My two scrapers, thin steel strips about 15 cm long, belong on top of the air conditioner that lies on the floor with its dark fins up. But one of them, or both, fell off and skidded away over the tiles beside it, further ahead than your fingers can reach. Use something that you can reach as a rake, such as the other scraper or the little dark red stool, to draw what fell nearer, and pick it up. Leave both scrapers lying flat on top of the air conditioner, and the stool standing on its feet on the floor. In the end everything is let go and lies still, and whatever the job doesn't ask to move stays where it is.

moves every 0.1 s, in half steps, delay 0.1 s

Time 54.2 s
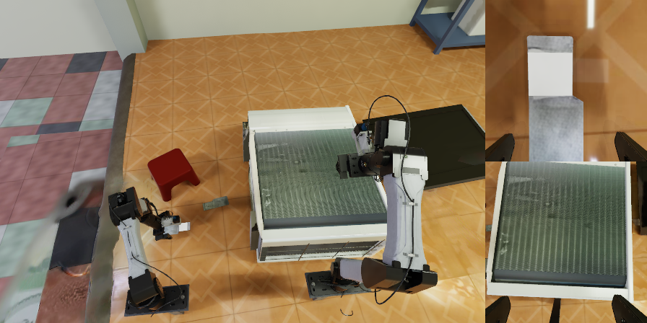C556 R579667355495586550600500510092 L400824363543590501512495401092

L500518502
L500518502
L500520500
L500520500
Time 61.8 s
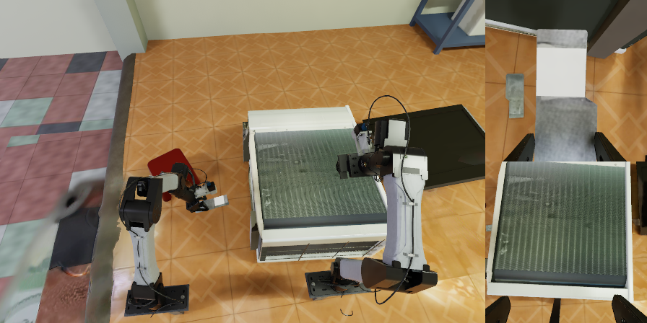C556 R579667355495586550600500510092 L456757368555584501523486404055

L615370494498484484500
L623376496497486490500
L628374507501486492500
L619386512504486496500
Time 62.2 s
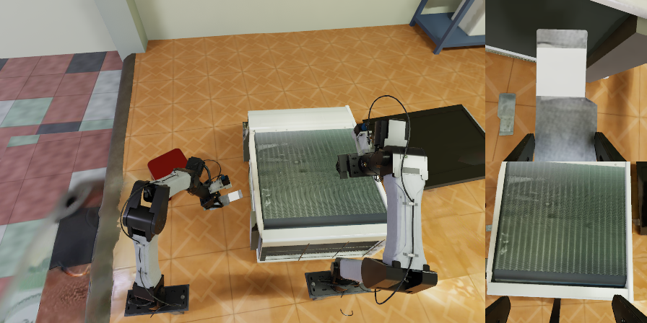C556 R579667355495586550600500510092 L473745366557582500526481405055

L603400511504484498500
L590412507504484500500
L559426508504486500500
L564436507506488503500
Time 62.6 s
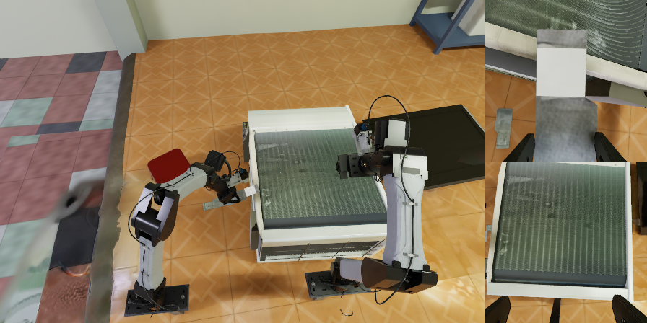C556 R579667355495586550600500510092 L490736367556583501530481407055

L572444501506490505500
L588446501507490507500
L567462495504492504500
L565472495503490506500
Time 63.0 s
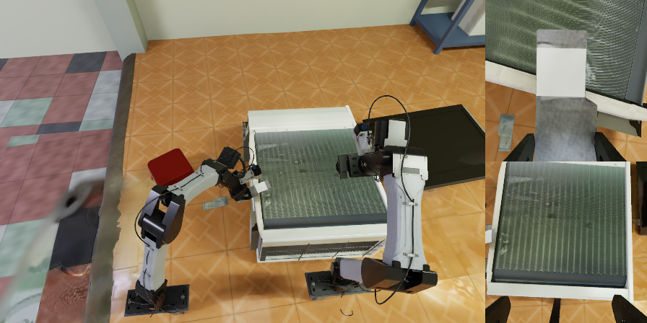C556 R579667355495586550600500510092 L501731367553585505533485407055

L569474495505490509500
L583470498507488509500
L567470493508492505500
L567470493510490503500
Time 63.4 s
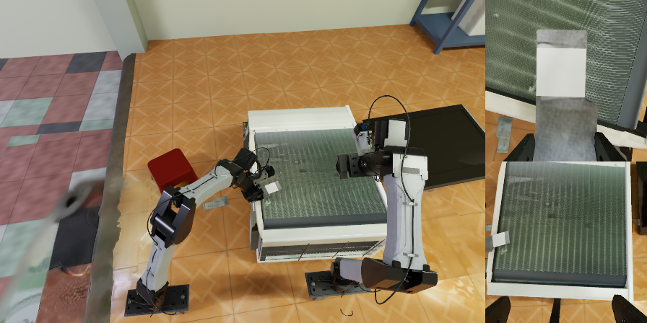C556 R579667355495586550600500510092 L512731365548588507536488408055

L571472495510488505500
L581470496512486505500
L565472493510490503500
L567470489510490501500
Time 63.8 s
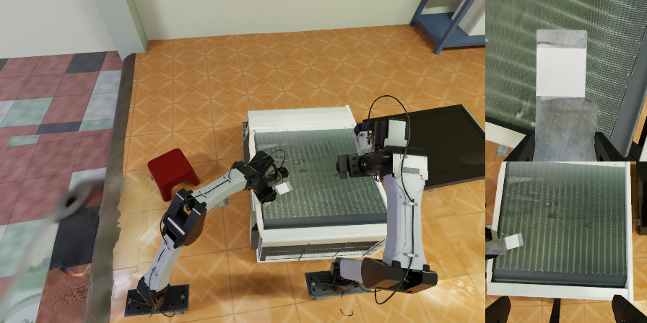C556 R579667355495586550600500510092 L523731364544589511539492408055

L571468493512488499500
L575468498514486497500
L575488496512488497500
L572506499510490497500
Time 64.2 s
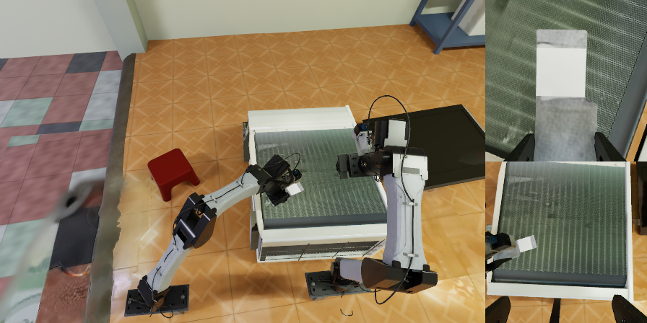C556 R579667355495586550600500510092 L534731363542589517542497409055

L555526512506492497500
L539534516506492497500
L528520517506494497500
L523506512507496495500
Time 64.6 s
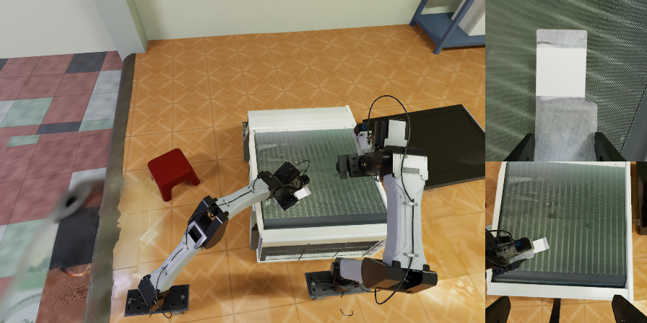C556 R579667355495586550600500510092 L542741363541589518544498410055

L523494508507496493500
L521492506507498493500
L516494502505498494500
L512498497
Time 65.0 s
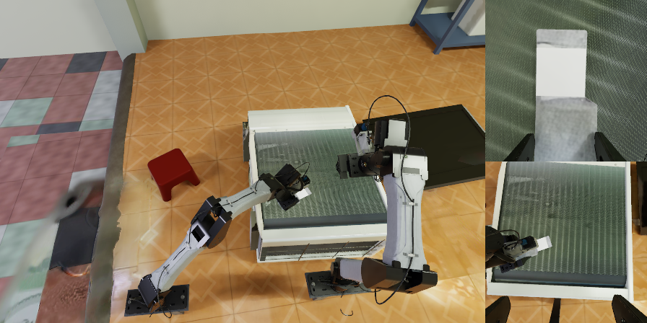C556 R579667355495586550600500510092 L544744365542588520545499411055

L509502495
L505508492
L501516488
L499522486
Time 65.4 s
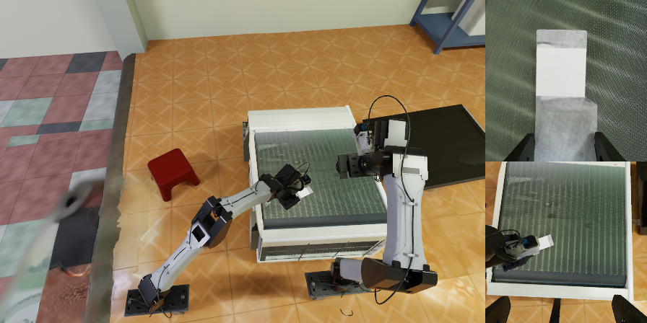C556 R579667355495586550600500510092 L545744367544587522545500411055

L495524485
L494524483495498506500
L492524481495498508500
L492524481495498508500
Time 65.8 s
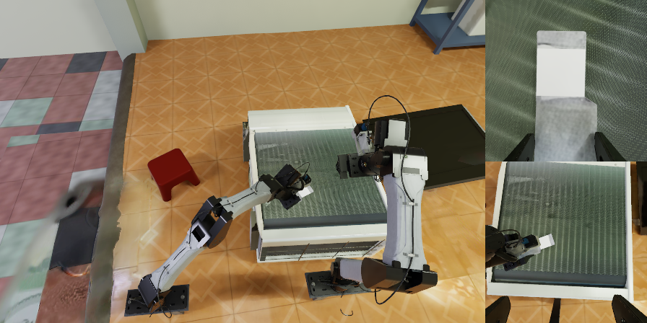C556 R579667355495586550600500510092 L546744367546586523545500411055

L494524483495498506500
L494524483495498506500
L492524483495500508500
L492524483495500508500
L494524481495500506500
L494522483495500506500
L492524483495500508500
L492524483495498508500
L494524483495498506500
L494522483495500506500
L492524481495500508533
L492524483495500508533
L494520483495500506517
L494518481495500506500
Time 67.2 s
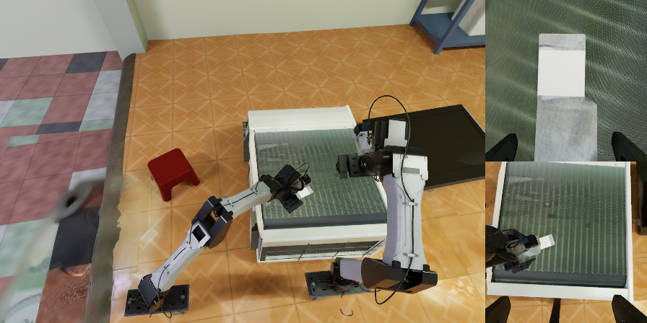C556 R579667355495586550600500510092 L546745367545586523546500411086

L494518483495500506500
L492520483497500506500
L486486478497500508500
L480454476495500508500
L477420473497500506500
L482386480
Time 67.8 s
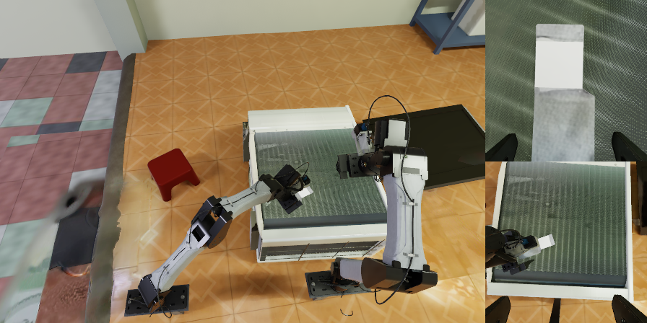C556 R579667355495586550600500510092 L544745365542588520546499411086

L476370496505500494500
L471354509507502489500
L459366526507506487500
L440390538505508486500
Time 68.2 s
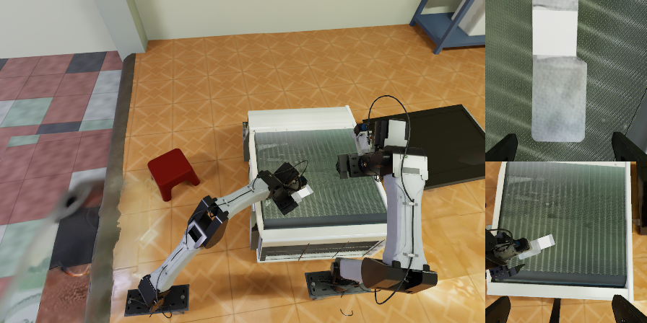C556 R579667355495586550600500510092 L537739362536592515546497411086

L428420539501510488500
L446442519501510492500
L447454507499512494500
L441456502497514492500
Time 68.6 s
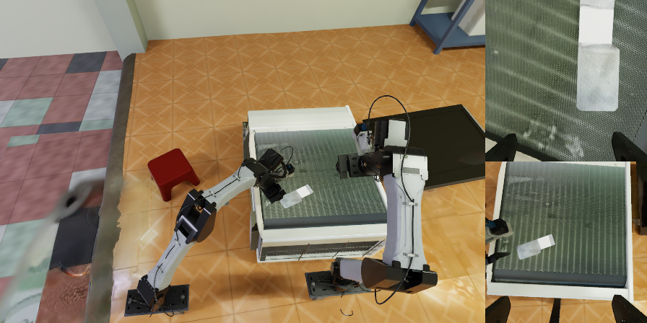C556 R579667355495586550600500510092 L526734371538591514546495411086

L431450505495516491500
L447442509499512490500
L444444512501512488500
L443452506499514486500
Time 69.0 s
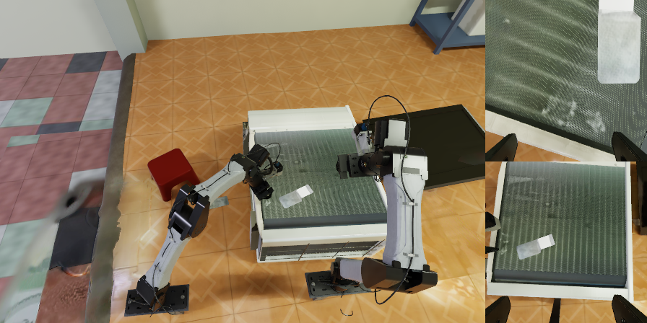C556 R579667355495586550600500510092 L515736374538592508543490410086

L433458507497514486500
L449454507501512486500
L451460509503512486500
L451466507504512484500
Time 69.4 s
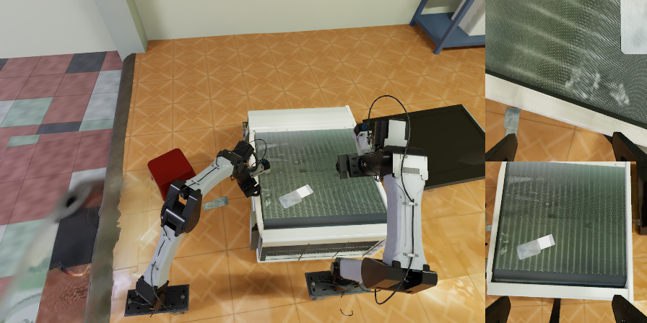C556 R579667355495586550600500510092 L504738377541591503540485410086

L445474510504514482500
L457468512506510484500
L462476514508510485500
L468490515508512483500
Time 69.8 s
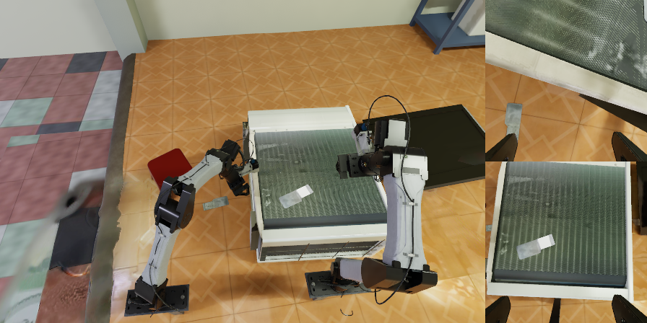C556 R579667355495586550600500510092 L495741380544590500538482409086

L460508514506512484500
L469502509503508486500
L469522507503508488500
L473544505501508490500
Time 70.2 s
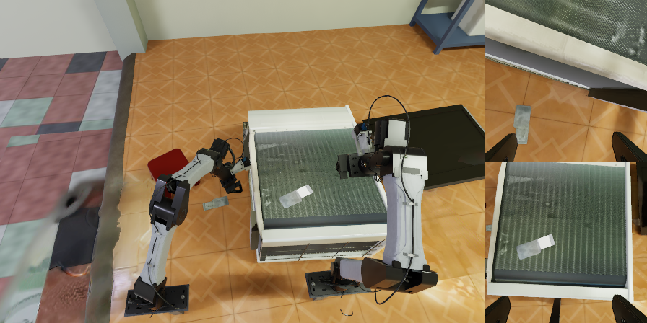C556 R579667355495586550600500510092 L488743385549587503535483408086

L465562505499508490500
L472550499497506494500
L472546501499506494500
L477546508505506490500
